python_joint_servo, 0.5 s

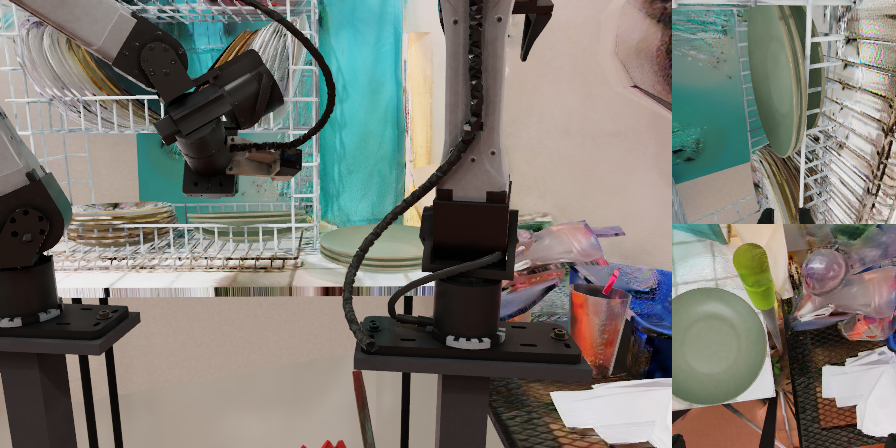R joints -13 78 98 -83 -5 -11, 279 -280 315, 46 -2 -89, -1 -100 1, 93. L joints -64 67 33 -28 -56 34, 229 84 140, 86 13 -50, -49 -6 -87, 13. Camera -480 -161 240, 97 11 -21, 12 -99 0
right.servo_j([-0.231, 1.357, 1.709, -1.449, -0.087, -0.199])
right.gripper.move(0.093)
left.servo_j([-1.110, 1.165, 0.581, -0.493, -0.972, 0.594])
left.gripper.move(0.013)

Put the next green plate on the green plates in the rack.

finish()
